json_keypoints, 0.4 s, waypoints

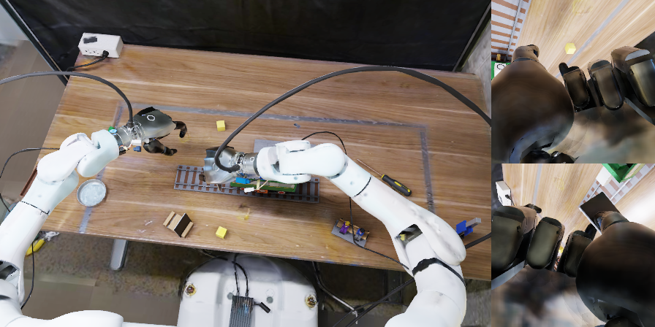R 447 109 189, 14 12 -98, -10 -99 -14, 2, tips 40 -151 237, 39 -160 236, 32 -137 144, 51 -142 133, 63 -144 118. L 550 244 160, 12 -22 -97, 95 -26 17, 37, tips -43 142 236, -44 189 236, -17 148 143, 1 156 132, 19 161 122. Camera 32 1 1135, 43 4 -90, 9 -100 0
{"right": {"points": [429.9, 94.0, 306.7, 448.2, 119.6, 190.3, 446.0, 97.7, 187.3], "thumb": [39.8, -150.6, 236.7], "index": [39.4, -160.4, 235.9], "middle": [31.6, -137.4, 143.6], "ring": [50.9, -141.6, 132.6], "little": [62.6, -143.8, 118.4]}, "left": {"points": [536.7, 270.6, 275.9, 577.5, 237.1, 164.4, 523.4, 251.9, 154.7], "thumb": [-43.4, 142.2, 235.7], "index": [-43.5, 188.8, 235.7], "middle": [-17.1, 148.2, 143.1], "ring": [0.7, 155.9, 132.1], "little": [18.7, 160.7, 122.1]}}

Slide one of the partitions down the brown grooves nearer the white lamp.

{"right": {"points": [477.5, 9.9, 306.0, 499.5, 36.8, 190.7, 500.4, 17.0, 187.9], "thumb": [39.5, -150.1, 237.1], "index": [39.3, -160.8, 236.2]}, "left": {"points": [537.4, 270.4, 276.5, 579.2, 236.5, 165.2, 522.6, 251.9, 155.2], "thumb": [-43.1, 142.9, 235.5], "index": [-43.2, 188.0, 235.5]}}
